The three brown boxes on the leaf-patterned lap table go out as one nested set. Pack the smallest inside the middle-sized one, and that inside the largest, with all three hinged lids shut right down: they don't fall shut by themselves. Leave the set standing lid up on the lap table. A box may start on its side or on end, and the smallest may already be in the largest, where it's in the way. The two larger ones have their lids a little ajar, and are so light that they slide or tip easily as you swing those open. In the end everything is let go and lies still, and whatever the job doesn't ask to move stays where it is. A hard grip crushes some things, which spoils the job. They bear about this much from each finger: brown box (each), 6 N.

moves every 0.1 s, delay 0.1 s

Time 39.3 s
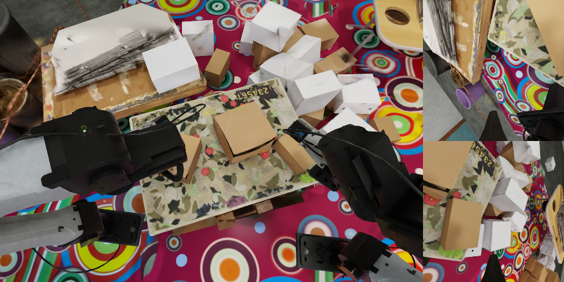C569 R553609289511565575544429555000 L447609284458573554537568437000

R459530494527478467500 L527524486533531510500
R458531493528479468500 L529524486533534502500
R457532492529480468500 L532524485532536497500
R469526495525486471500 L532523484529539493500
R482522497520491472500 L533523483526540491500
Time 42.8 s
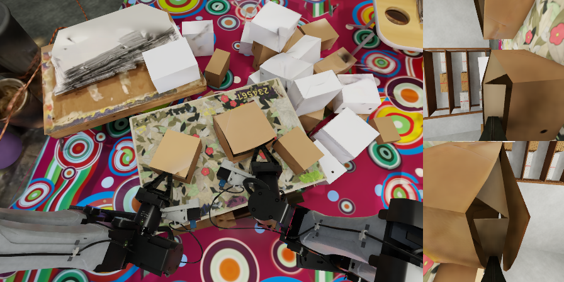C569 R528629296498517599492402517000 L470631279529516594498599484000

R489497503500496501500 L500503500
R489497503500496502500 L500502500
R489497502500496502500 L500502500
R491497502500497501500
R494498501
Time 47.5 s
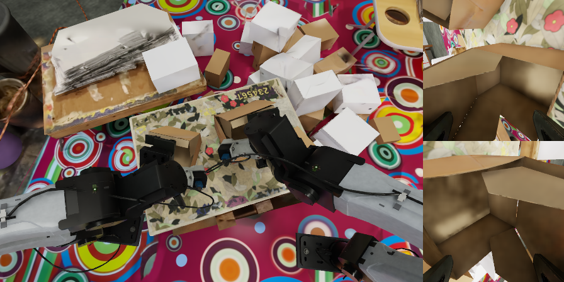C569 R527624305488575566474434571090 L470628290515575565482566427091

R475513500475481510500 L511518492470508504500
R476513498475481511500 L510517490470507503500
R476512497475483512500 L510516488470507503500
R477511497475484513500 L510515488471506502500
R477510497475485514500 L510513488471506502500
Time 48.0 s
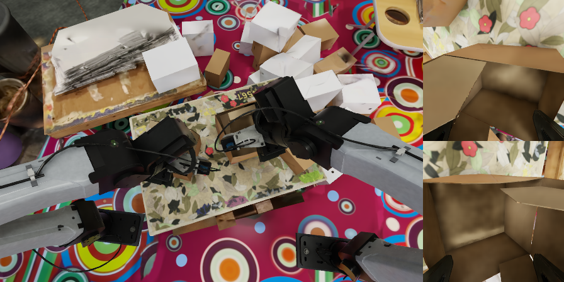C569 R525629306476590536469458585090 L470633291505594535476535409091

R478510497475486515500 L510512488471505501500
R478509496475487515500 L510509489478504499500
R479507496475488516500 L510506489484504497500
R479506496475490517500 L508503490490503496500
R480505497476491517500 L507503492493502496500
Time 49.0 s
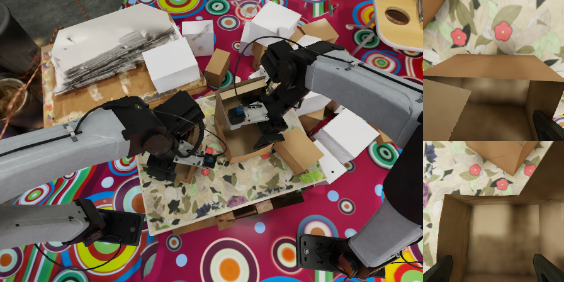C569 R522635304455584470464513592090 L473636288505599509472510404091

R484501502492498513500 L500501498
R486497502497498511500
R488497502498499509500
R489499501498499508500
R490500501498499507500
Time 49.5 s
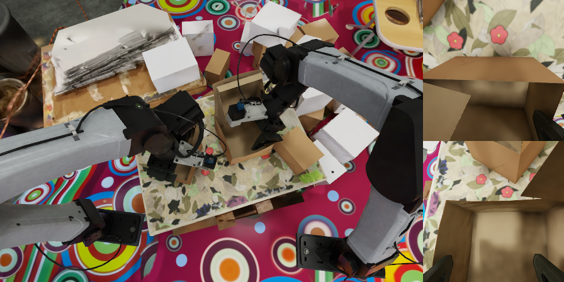C569 R520635304450579465462516591090 L473636288506600507472508404091

R492501501498499506500
R495501501499499504500
R497500501
hold
hold
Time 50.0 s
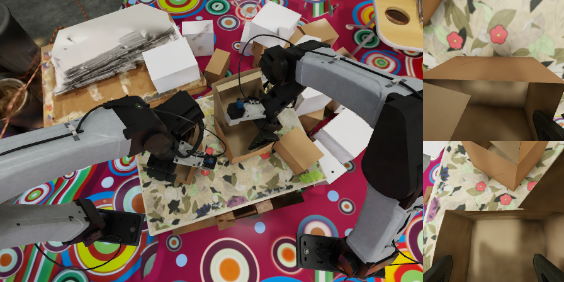C569 R518635304446576464460515591090 L473636288506600507472508404091

hold
hold
hold
R501492499501501499460 L500490500502499500500
R501482499502501500460 L500481499503499499500
R502472496509500502460 L500472497511499496500
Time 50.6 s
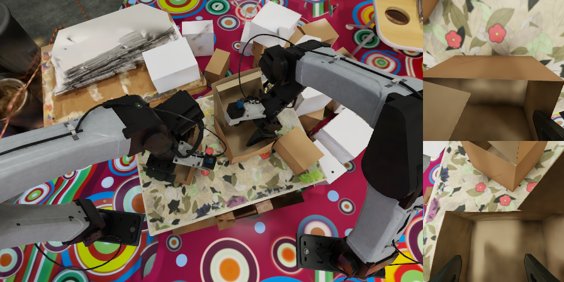C569 R518635304446576463460516590052 L472635287504600506471507404091

R502463494517500505463 L500465496518499493500
R500455490515505500474 L491465496516491492500
R498455486507510493491 L480473498509482492500
R493465486496519481500 L468482503499470491500
R487474486489526472500 L462487507491463489500
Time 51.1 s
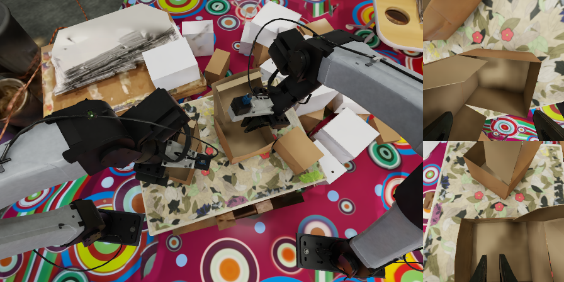C569 R517621302445580475467506594015 L469620287514596523485525404091

R484475490490533468500 L460488507487459485500
R485479495493538466500 L466486505486459481500
R488488496495543465500 L470482504488459478500
R489494497497546465500 L473480505489460477500
R490497498502548467500 L474477507491460475500
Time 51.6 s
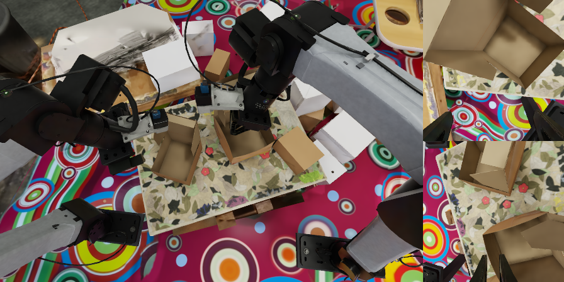C569 R508610297472594481510522597015 L450615291520597517545506411091

R490497500507549469500 L475476509493461474500
R490498500513550473500 L475475509495462474500
R489500501517550476500 L476474510496462473500
R490502500521551479500 L476474510498463473500
R489504502525551482500 L475474512500463473500
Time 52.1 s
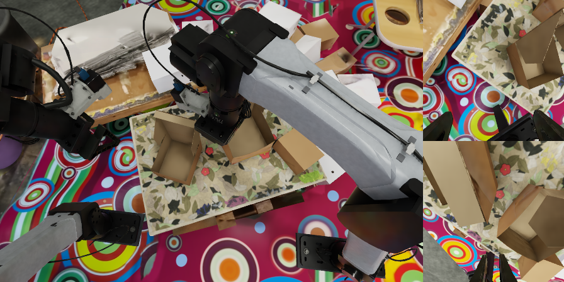C569 R500610293498600499562502578015 L434606296535590526586481452091

R490507502528551487500 L482477510502470477500
R490508503532550491500 L489481509503477481500
R490510503534548496500 L499487505502488487500
R491515503536547499500 L504491502502494491500
R492521503537545503500 L506493501502498495500
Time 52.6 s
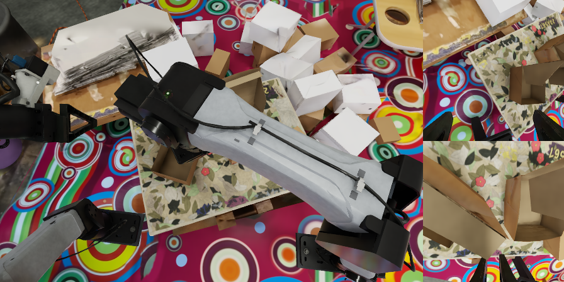C569 R492614290514595527593478530015 L427601299541582540591464479091

R492522503538543507500 L505495500501499496500
R493525503539540511500 L504496500501499497500
R493526502540538515500 L504496500
R500516504531528510500 L503497501
R506505505521518505500 L502497500
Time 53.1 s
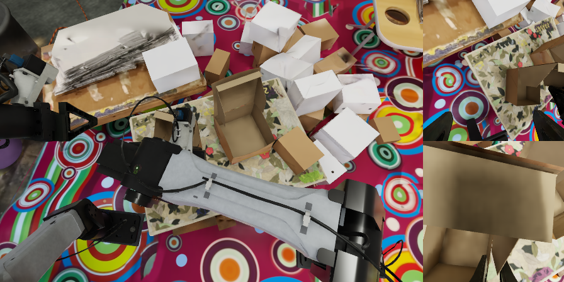C569 R485626287519582554598490480015 L428600299543581540590461480091

R507496508514510502500 L501499500
R506494507511505500500
R506496505509503499500
R505496504508502498500
R505496504507501498500
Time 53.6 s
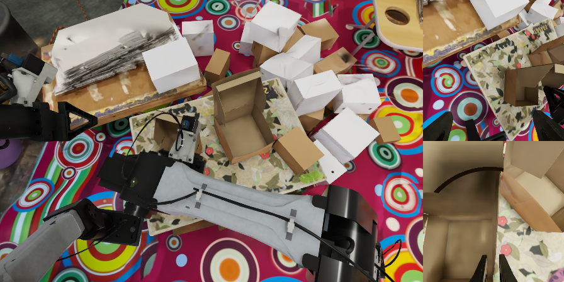C569 R486626288522578559596495471015 L429600299544580541590461480091

R503495504505500499500
R502497502503500499500
R500496500
R499497499
R499497499
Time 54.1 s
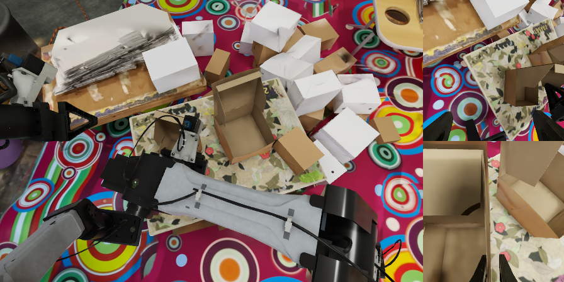C569 R487626289523575562595495470015 L429600299544580541590461480091

R499498498
R499498498
R499498499
R499498499
R499498500
R499498500
R499498500
R499498500
R499498500
R499498500
R499498500
R499498500
R499498500
R497503495500499503500
R496508491500499505500
R499514490499499503500
R503519492
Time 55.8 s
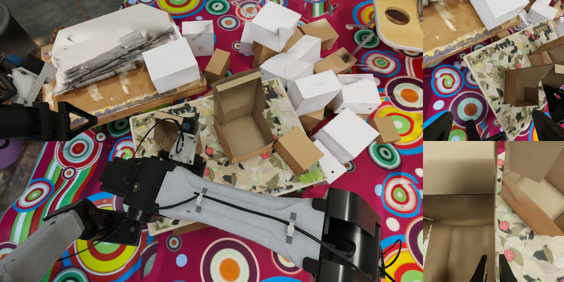C569 R485626288519575563596499472015 L429600299544580541590461480091

R504521496
R505520497
R505520498
R505517498
R505518498
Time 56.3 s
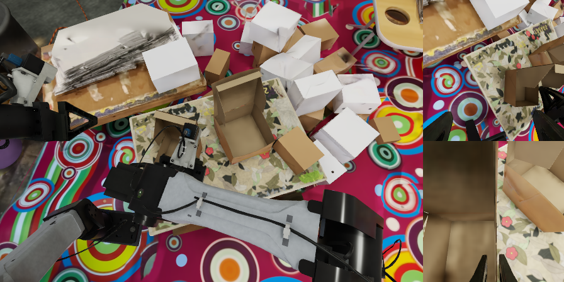C569 R485630287517576563596501472015 L429600299544580541590461480091

R504520498499501497500
R505522498499501497500
R505524499499501496500
R506523498499501496500
R506521498498501495500
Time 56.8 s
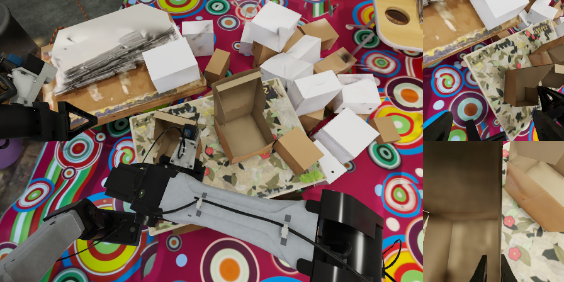C569 R484631288516576563596503472015 L429600299544580541590461480091

R507521498498501495500
R507520498498501495500
R507520498498501495500
R507520498498501495500
R506519498498501495500
R504514498499501497500
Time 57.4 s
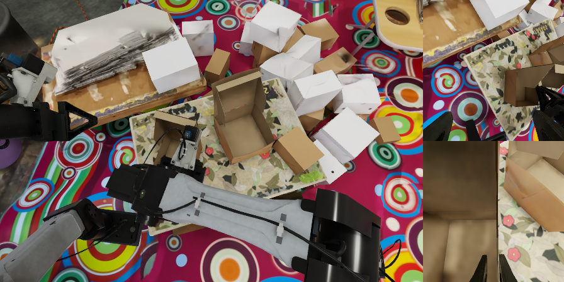C569 R485634287519576562596500472015 L429600299544580541590461480091

R502507499
hold
hold
hold
hold
R500499500500499500490
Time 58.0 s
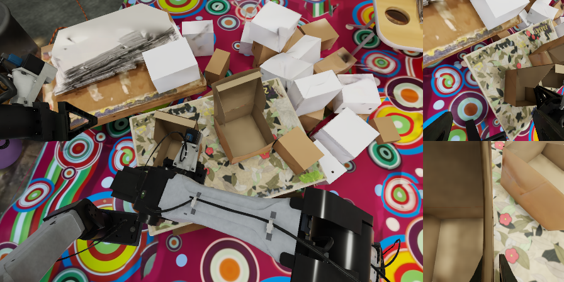C569 R486636287520576562596499471015 L429600299544580541590461480091

R500499500500499500490
hold
hold
hold
hold
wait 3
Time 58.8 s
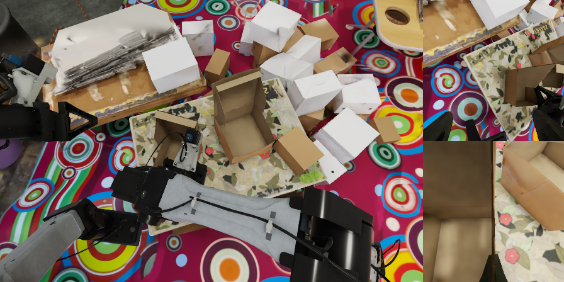C569 R486637287520576562596499471002 L429600299544580541590461480091

hold
R499489501
R497479502
R503460501497495504500
R508442500495490508500
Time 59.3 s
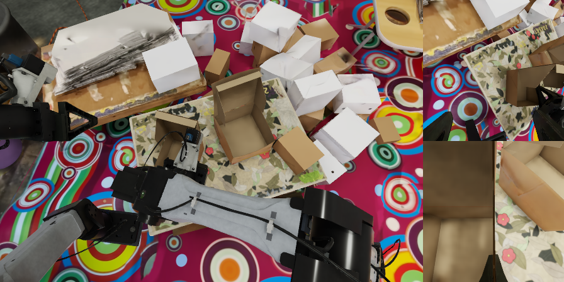C569 R487635286521577561596495473002 L429600299544580541590461480091

R521430503496483512500
R534429509498478512500
R548444517503474508500
R553459520507471504500
R558475523512471498500
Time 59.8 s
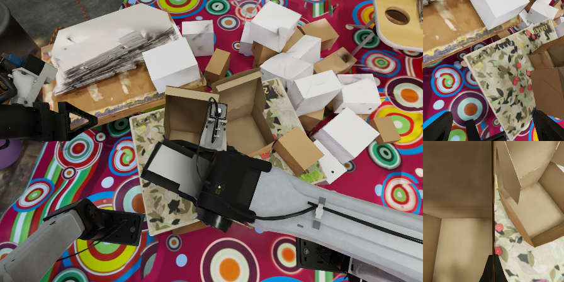C569 R501611291489576564599516497002 L429600299544580541590461480091

R558483526516471494500
R558491528520473490500
R557497528522474488500
R548503525520477486500
R539506521517479486500
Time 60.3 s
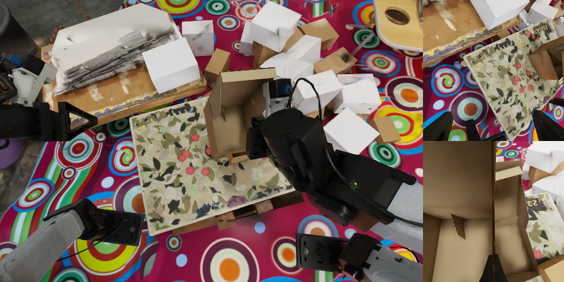C569 R527607305473556578596511525002 L429600299544580541590461480091

R518505511510483489500
R504501502504487493500
R494495499502491498500
R495492501502495501500
R498492502502498502500
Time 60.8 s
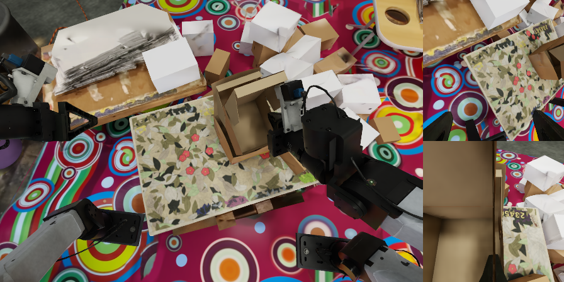C569 R531610307469554578592498538002 L429600299544580541590461480091

R499492502502499502500
R499493501
R499494501
R500496501
R500497502
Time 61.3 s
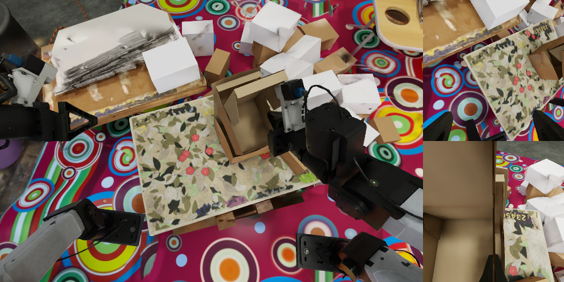C569 R531609308467553578592499540002 L429600299544580541590461480091

R500497501
R499497501
R500497501
R500497501
R499498501
R499498501
R499498501
R499498501
R499498501
R499498501
R499498501
R499498501
R499498501
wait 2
